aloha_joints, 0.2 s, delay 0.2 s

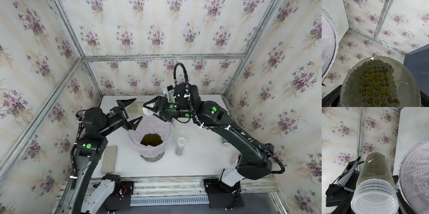R joints 55 93 116 -45 -12 71, 227 90 444, 35 86 -37, 10 -43 -90, 57. L joints -10 49 63 -20 36 -112, 252 154 415, 68 -73 -9, 36 23 90, 93. Camera -127 53 878, 64 -2 -77, -2 -100 0
[-0.175, 0.855, 1.101, -0.356, 0.633, -1.951, 1.00, 0.956, 1.628, 2.026, -0.794, -0.208, 1.242, 0.61]

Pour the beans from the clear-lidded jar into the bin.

[-0.181, 0.865, 1.103, -0.342, 0.615, -1.960, 1.00, 0.956, 1.628, 2.026, -0.794, -0.208, 1.242, 0.42]
